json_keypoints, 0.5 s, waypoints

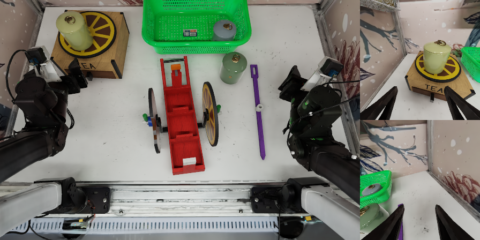R 330 -347 160, 93 -31 -22, -34 -94 -11, 56. L 364 346 160, 96 19 -22, 19 -98 -3, 87. Camera -1 0 700, 34 0 -94, 0 -100 0
{"right": {"points": [219.2, -310.6, 187.1, 343.1, -311.8, 164.5, 317.5, -383.0, 156.4]}, "left": {"points": [249.0, 322.4, 186.2, 374.0, 293.3, 158.1, 353.4, 398.0, 161.0]}}

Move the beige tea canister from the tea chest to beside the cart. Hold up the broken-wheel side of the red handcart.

{"right": {"points": [155.5, -246.4, 269.2, 255.3, -219.5, 197.7, 240.3, -292.1, 188.4]}, "left": {"points": [294.2, 313.5, 218.7, 408.7, 263.9, 177.8, 405.0, 370.7, 177.5]}}
